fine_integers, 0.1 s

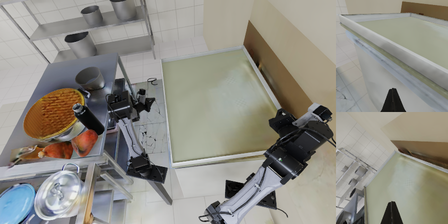R 215 -283 699, 98 3 -21, -12 -73 -67, 0. L 448 339 401, 84 -50 -22, -48 -87 11, 0. Camera -220 -49 1243, 55 25 -80, 24 -96 -14
21515,-28347,69893,-19863,7539,-15878,0,44768,33887,40095,21417,-4591,16530,0

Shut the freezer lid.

21570,-28262,70280,-19808,7354,-15978,0,43934,34208,40200,21548,-4252,16244,0
